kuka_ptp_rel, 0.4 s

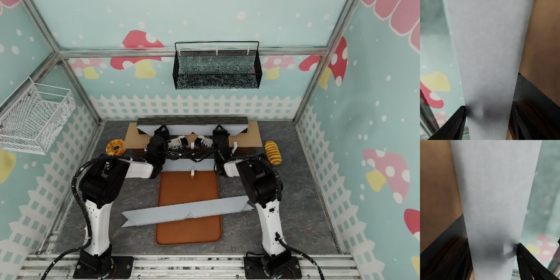R joints 24 125 69 45 23 -85, 557 -122 119, 98 2 -18, 18 1 98, 59. L joints -23 124 66 48 -23 87, 555 142 120, 99 2 -17, -17 0 -99, 59. Camera -119 -75 894, 63 0 -78, 0 -100 0

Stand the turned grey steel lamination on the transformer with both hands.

R: PTP_REL {A1 0.00, A2 0.05, A3 0.00, A4 0.18, A5 -0.07, A6 0.37}
R: GRIP(57.2)
L: PTP_REL {A1 0.08, A2 0.16, A3 0.00, A4 0.49, A5 0.01, A6 0.20}
L: GRIP(57.5)
